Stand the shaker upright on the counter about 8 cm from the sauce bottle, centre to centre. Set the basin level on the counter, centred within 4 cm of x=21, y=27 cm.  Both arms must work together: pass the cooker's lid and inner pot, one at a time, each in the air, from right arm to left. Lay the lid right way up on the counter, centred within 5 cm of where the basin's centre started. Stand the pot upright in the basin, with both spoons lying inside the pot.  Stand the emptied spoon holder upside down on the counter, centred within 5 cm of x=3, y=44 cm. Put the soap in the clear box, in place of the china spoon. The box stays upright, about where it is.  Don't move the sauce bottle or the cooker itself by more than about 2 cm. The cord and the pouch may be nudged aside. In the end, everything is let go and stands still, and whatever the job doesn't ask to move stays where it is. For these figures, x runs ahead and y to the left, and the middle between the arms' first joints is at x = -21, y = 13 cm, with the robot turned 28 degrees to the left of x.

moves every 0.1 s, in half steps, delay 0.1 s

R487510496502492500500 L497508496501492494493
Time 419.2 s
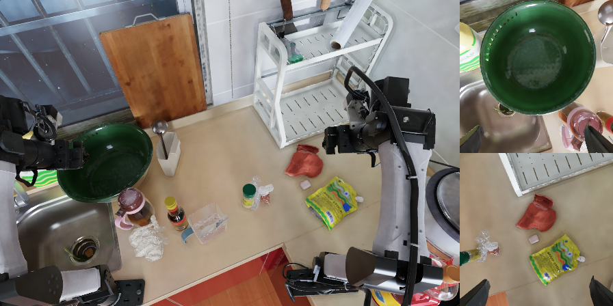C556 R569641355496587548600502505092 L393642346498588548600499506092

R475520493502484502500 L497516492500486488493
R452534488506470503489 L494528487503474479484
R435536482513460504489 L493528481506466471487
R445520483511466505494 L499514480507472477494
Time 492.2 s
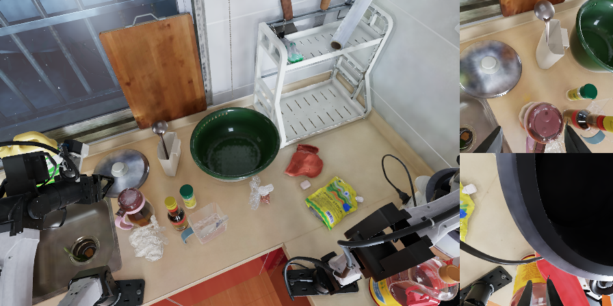C556 R622663309515599506586490449011 L415651336528571565596482478055

R484496500 L529464476508534527500
R503472508 L524472481505528524500
R525448525510506497500 L516486486502520518500
R546440542521512491500 L513496488498514514500
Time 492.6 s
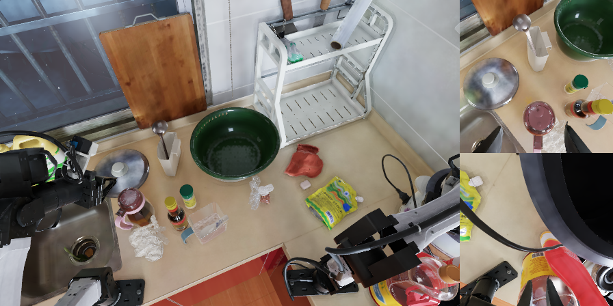C556 R621660309517598507585489448011 L420643333530569566592497461055

R535460536520512495500 L507508489495508509500
R528482543526514497509 L503510492493504505500
R529494551534518496509 L501514492492500503500
R532498558541522493511 L501514492492500501500
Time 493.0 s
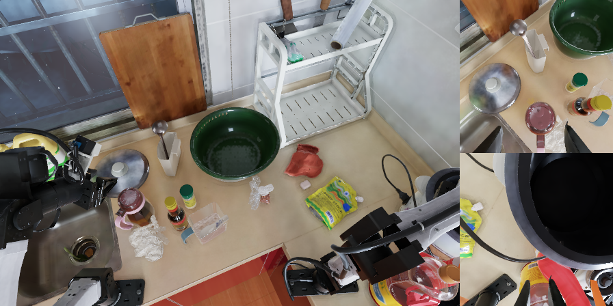C556 R627654313525596515580488442017 L421642332530569566591501458055

R522506558544524496506 L501514492492500501500
R516504558546524496508 L501516494490500499500
R514504559546524496506 L501516494490500499500
R514504561546522496509 L501514492492500499500
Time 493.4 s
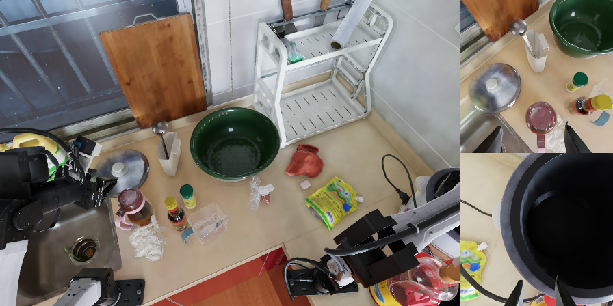C556 R635654322540586533570494429030 L421642332529569566591502458055

R514506561546522498506 L501514492492500499500
R511508555542520500500 L501516492492500499500
R506510548537518503500 L501516494490500499500
R503510540531516504500 L503516494490500499500
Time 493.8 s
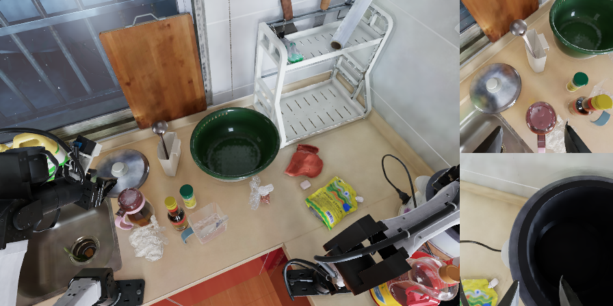C556 R639654330551573545562505421036 L421642332529569566591502458055

R498508529521510505500 L501516494490500499500
R499508524519508506500 L501514492492500499500
R503504524516506502500 L501514492492500499500
R503506524516506502500 L501514492492500499500
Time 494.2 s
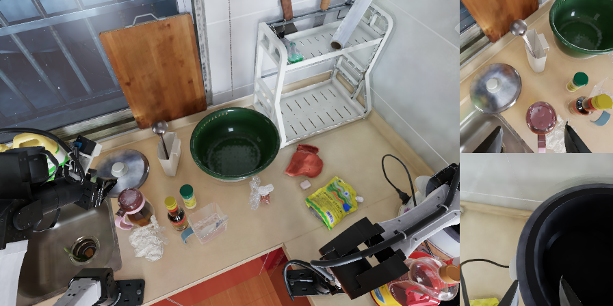C556 R641654333555567549556513418036 L421642332529569566591502458055

R501506524514506502500 L503516494490500499500
R503506522514506502500 L503516494490500497500
R505506522514506500500 L501514492490498497500
R502508514508504501500 L501514492492498499500
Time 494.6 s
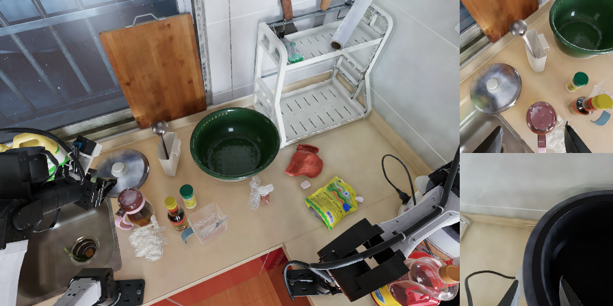C556 R642654336558562553554519418036 L421642332529569566590503458055

R497508508 L501514492492498499500
R499506506 L501514494492498497500
R499504506 L501516494490500497500
R501504504 L503516494490500497500
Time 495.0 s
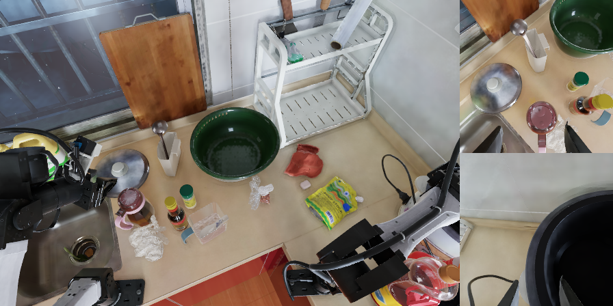C556 R642654337558561553553521418036 L420642332529569566591503458055

R501504504 L503514494492500497500
R501504504 L505514491492500497500
R501504504 L503514492492500497500
R499504504 L503516494490500497500
R501504504 L503516494490500497500
R501504504 L503514494490500497500
R501504504 L503514492492500497500
R501504504 L503514492492500497500
R500504502 L503514492492500497500
R500504502 L505516493490500497500
R507514507 L505516493490500497500
R512524513 L503516494490500497500
R514540516 L503514494492500497500
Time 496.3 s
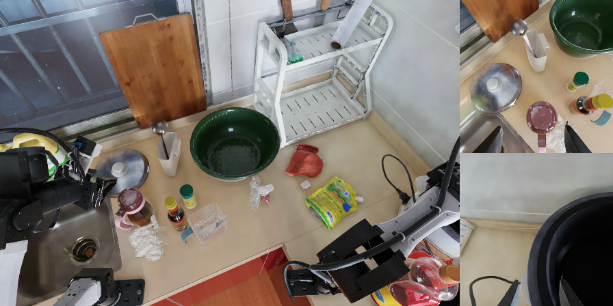C556 R642654338559559555554521419036 L420642332529569566591503458055

R516550516497502506500 L503514492492500497500
R514552512497502506500 L503514492492500497500
R511542509497502506500 L503514494492500497500
R509536505497502504500 L503516494490500497500
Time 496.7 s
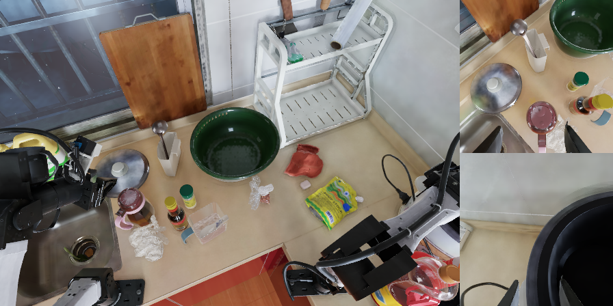C556 R644659341559560554554521418036 L420642332529569566591503458055

R509532505 L503516494490500497500
R504532503497500504500 L503514494492500497500
R504534503497500506500 L503514492492500497500
R504534503497500504500 L505514491492500497500
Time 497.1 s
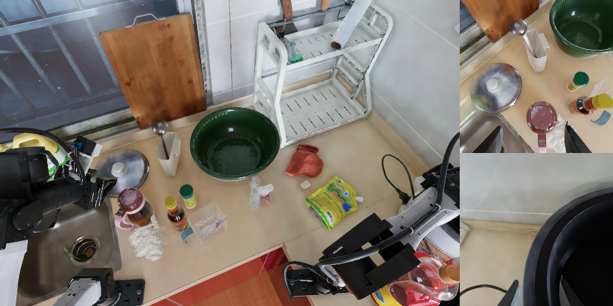C556 R644662341559560554554521418036 L420642332529569566591503458055

R504534503 L505516493490500497500
R502530502497500504500 L503516494490500497500
R502524502497500504500 L503516494490500497500
R502518502 L503514492492500497500
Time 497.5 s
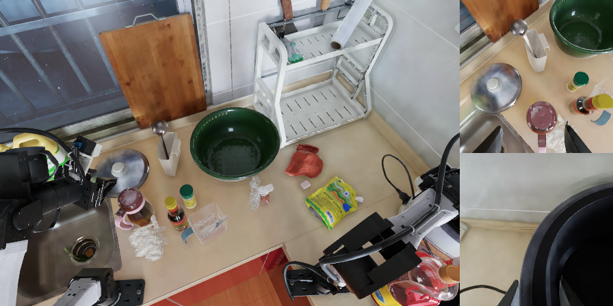C556 R645664341559560554554521418036 L420642332529569566591503458055

R502516502 L503514492492500497500
R502516502 L503514494492500497500
R502516502 L503516494490500497500
R502516502 L503516494490500497500
R502514502 L503514494492500497500
R502510502 L503514492492500497500
R502506500 L505514491492500497500
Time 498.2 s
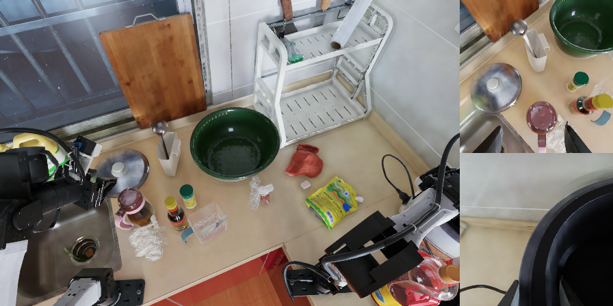C556 R645665341558561554554521418036 L420642332529569566591503458055

R502506500 L505516493490500497500
R502506500 L503516494490500497500
R502506498 L503514494492500497500
R502506498 L503514492492500497500
R502506498 L503514494492500497500
R500506498 L503516494490500497500
R500506498 L503516494490500497500
R500506498 L503514494492500497500
R502506498 L503514492492500497500
R500506498498500502465 L503514492492500497500
R500506498498500502465 L505516493490500497500
R501514492497502504484 L505516493490500497500
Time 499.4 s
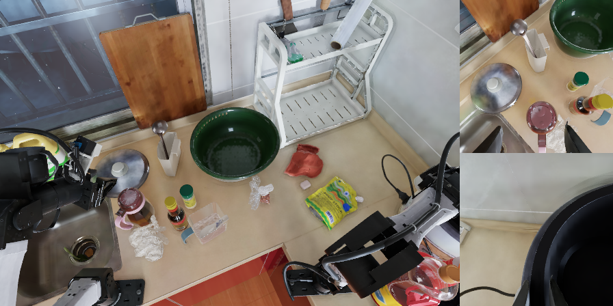C556 R645664342558560555554522419017 L420642332529569566591503458055

R501514492496502503484 L503516494492500497500
R499514494496502503484 L503514492492500497500
R499514494495502505490 L503516494490500497500
R501514492494502503490 L503516494490500497500
R501514492 L503514494492500497500
R501514492494502503490 L503514492492500497500
R501514492494502503490 L503514492492500497500
R501514492 L503516494490500497500
R501514492 L505516493490500497500
R501514492 L505516493492500497500
R501512492 L503514492492500497500
R501512492 L503516494490500497500
R501512492 L503516494490500497500
R501512494 L503516494492500497500
R499512494 L503514492492500497500
R501504492 L503516494490500497500
R501496492 L503516494490500497500
R501488494 L503514494492500497500
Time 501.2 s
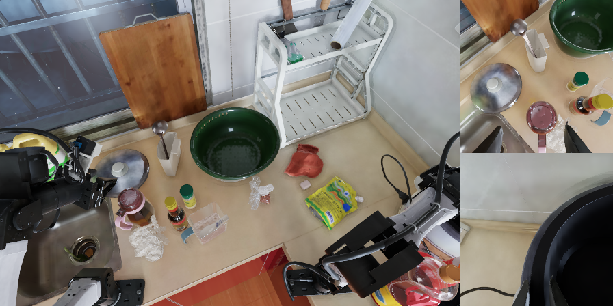C556 R645664342559560555554522419017 L420642332529569566591503458055

R501478496 L503514492492500497500
R500478498 L503514492492500497500
R500474500 L505516493490500497500
R500472500 L505516493490500497500
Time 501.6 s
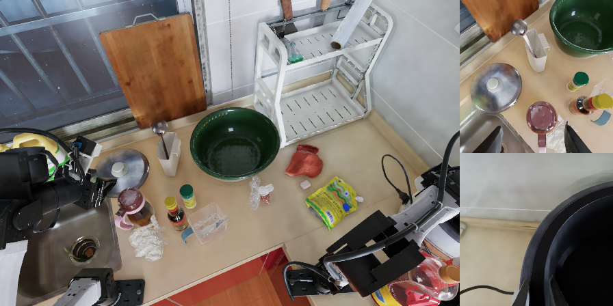C556 R645664342558562553553520418017 L420642332529569566591503458055

R500474500 L503516494490500497500
R500474500 L503514494492500497500
R500474500 L503514492492500497500
R500474500 L503514492492500497500
R500474500 L503516494490500497500
R500476500 L503516494490500497500
R500476500 L503514494492500497500
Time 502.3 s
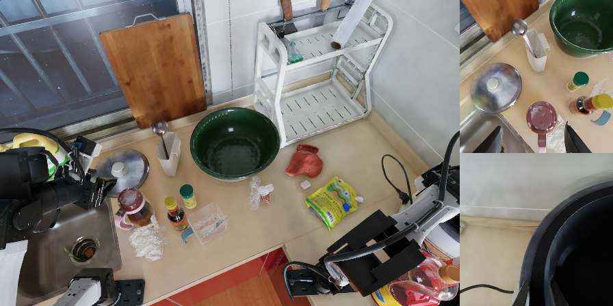C556 R645664341558563552553520418017 L420642332529569566591503458055

R500476500 L503514492492500497500
R500476500 L503514492492500497500
R500476500 L505516493490500497500
R500476502 L505516493490500497500
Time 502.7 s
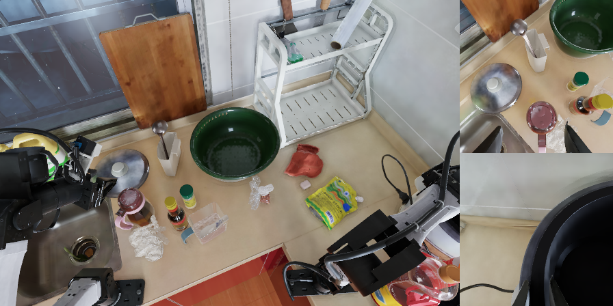C556 R645664341557564552553520418017 L420642332529569566591503458055

R500478502506500497490 L503516494492500497500
R501478504506500497490 L503514494492500497500
R499478504506500497490 L503516494490500497500
R499480504506500497490 L503516494490500497500
R501480504506500497490 L503514492492500497500
R501480504506500497490 L503514492492500497500
R501480504506500497490 L503514494492500497500
R501480504506500497490 L503516494490500497500
R501480504506500497490 L503516494490500497500
R501480504506500497490 L503514494492500497500
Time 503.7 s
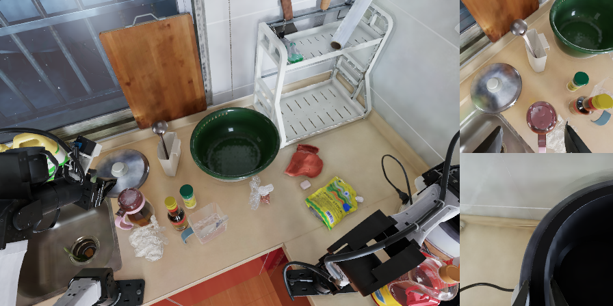C556 R645664341557564551553519417017 L420642332529569566591503458055

R501482504506500497490 L505514491492500497500
R501482504506500497490 L505514491492500497500
R501482504506500497490 L503516494492500497500
R501482504506500497490 L503516494490500497500
R501482504506500497490 L503516494490500497500
R501482504506500497490 L503516494490500497500
R501482504506498497490 L503514494492500497500
R501484504506498497490 L503514492492500497500
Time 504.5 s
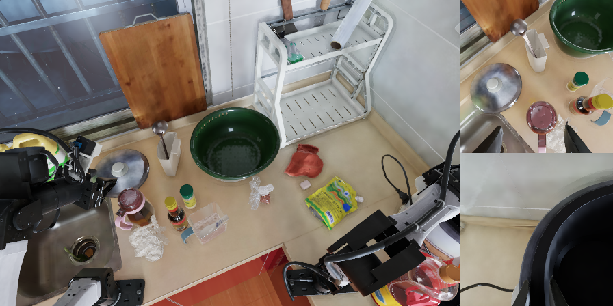C556 R645663341557564551552520417017 L420642332529569566591503458055

R499486504503498496490 L503514492492500497500
R499488504503498496490 L503516494490500497500
R499488504 L503516494490500497500
R499488504 L503514494492500497500
R499488504 L503514492492500497500
R498488502 L505514491492500497500
R500488502 L505516493490500497500
R498488502 L503516494490500497500
R498488502 L503516494490500497500
R500488502 L503514492492500497500
R500488502 L503514492492500497500
R499476504 L503514494492500497500
R499464504 L503516494490500497500
R499452504503498496490 L503516494490500497500
R501446504503498496490 L503514494492500497500
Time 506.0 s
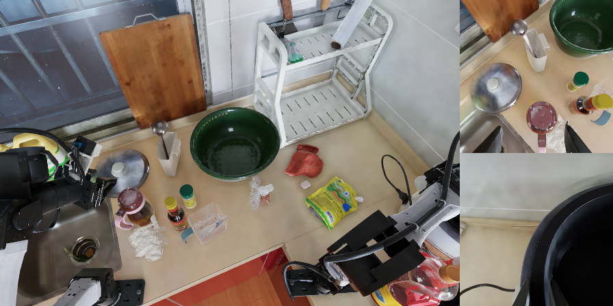C556 R645660341557564551551520417017 L420642332529569566591503458055

R501440504503498496490 L503514492492500497500
R503436506505496495490 L503514492492500497500
R505434507505496493490 L505516493492500497500
R503436510503494496490 L505516493490500497500
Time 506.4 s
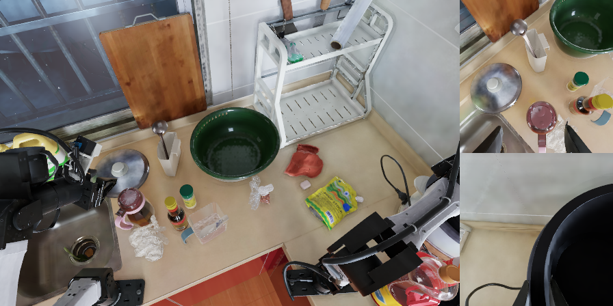C556 R645652340558564551550521416017 L420642332529569566591503458055

R504438512503494496490 L503516494490500497500
R504438512505494495490 L503516494490500497500
R504436512507494495490 L503514494492500497500
R504432512510494497490 L503514492492500497500
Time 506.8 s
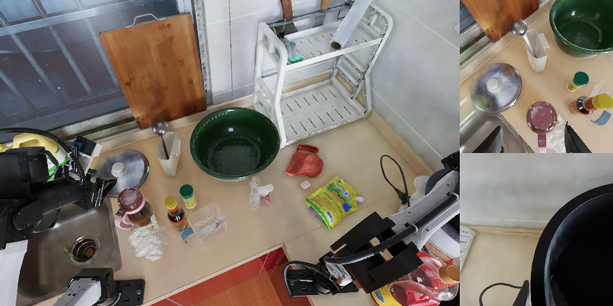C556 R645644339558564550549521416017 L420642332529569566591503458055

R506428511514492498490 L503514494492500497500
R506424511518492498490 L503516494492500497500
R504424514520490499490 L503516494490500497500
R504424516522490501490 L503516494490500497500
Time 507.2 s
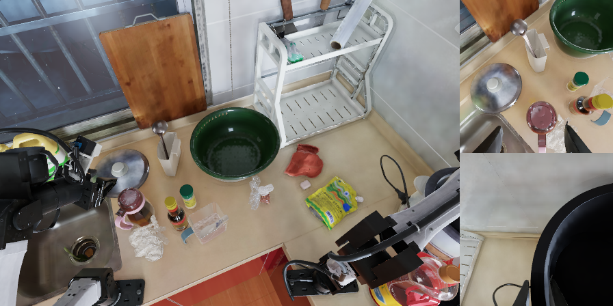C556 R646633338558563552547527416017 L420642332529569566591503458055

R504422514522490501490 L503516494492500497500
R504424514522490499490 L503514492492500497500
R507424509520492497490 L503516494490500497500
R511424509518492496490 L505516493490500497500
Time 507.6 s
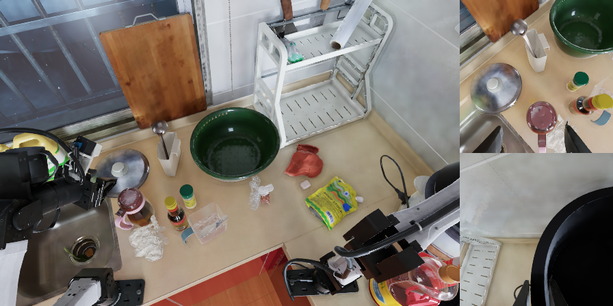C556 R645623339555559559546537419016 L420642332529569566591503458055

R515422506515494494490 L505514493492500497500
R519418504513496490490 L503514492492500497500
R515442504509496489490 L503516494492500497500
R515468504504494487490 L503516494490500497500
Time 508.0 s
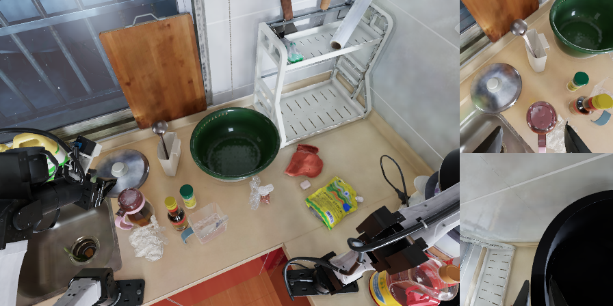C556 R645611339554555563544546423016 L420642332529569566591503458055

R515490504501494490490 L503516494490500497500
R514494502499494490490 L503516494490500497500
R514494502499494490490 L503514492492500497500
R517494504497494490490 L503514492492500497500
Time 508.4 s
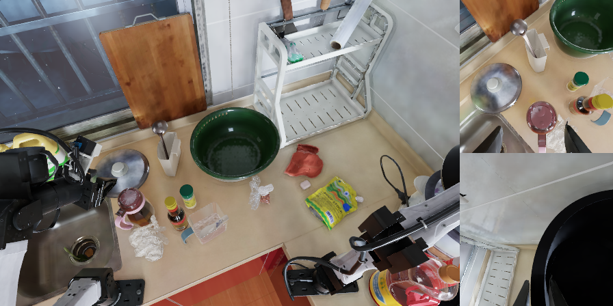C556 R645609339554554565544547424016 L420642332529569566591503458055

R515494504497494490490 L503514494492500497500
R515494504496496488490 L503516494490500497500
R514492502498496488490 L503516494490500497500
R514492502498496488490 L503514494492500497500
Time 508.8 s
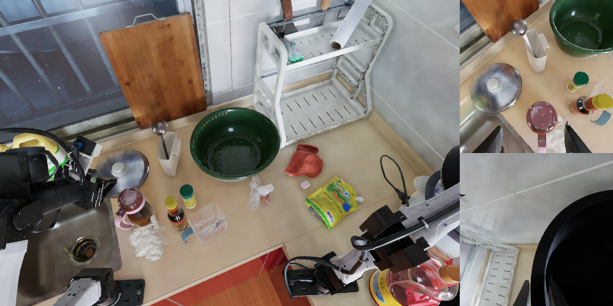C556 R645610339553555565544548424016 L420642332529569566591503458055

R514492502498494488490 L505514491492500497500
R514492502496494488490 L505514491492500497500
R514492502496494486490 L503516494490500497500
R493492507496488486490 L517512492485498492505
R471494512496482488490 L533508490480496486505
R442494518496474488490 L551502485473492479506
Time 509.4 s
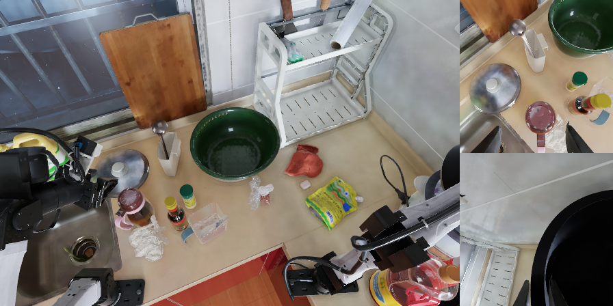C556 R645610339553555565544548424016 L423641332531569565590501456059

R418494521496466488490 L557502487466486474500
R414488523498466486490 L549506490466482474500
R410484524500462484490 L549506490466480474500
R410490524498462484490 L551504487464480474500
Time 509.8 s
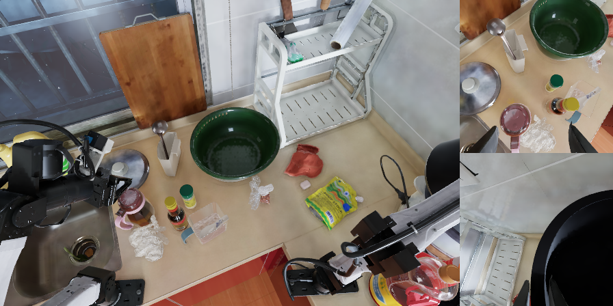C556 R635610341546555569550548428016 L432639330539571559589488456062

R420498521498464486490 L547504488467480476500
R418500523498462486490 L549506490465480476500
R416500521498462486490 L553506487463480477500
R420502519498464488490 L549504488465482478500
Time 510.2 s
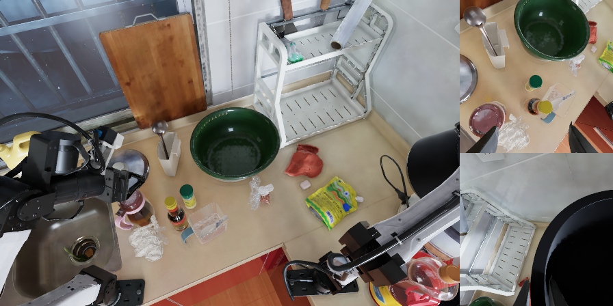C556 R620609343535555576561548437016 L442636329546573551588470463062

R417500517498462488490 L551506487465482478500
R416502517498460486490 L555502487463482477500
R423504516500462488490 L551504487465484478500
R419504515500460488490 L555504487465484478500
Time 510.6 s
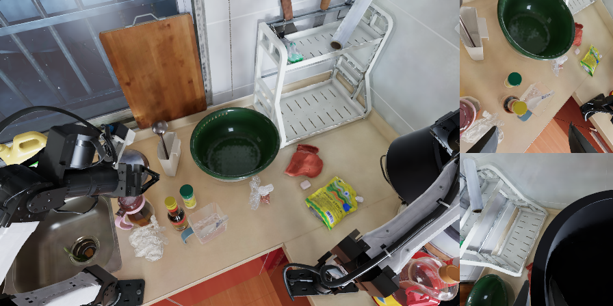C556 R606609344524556580569548446016 L451635328552573544585456473062

R415506513500458488490 L560502484465484476500
R421506514500460488490 L557498487467486476500
R419506513503460490490 L549502490467486480500
R416508509501458490490 L543504488470490484500
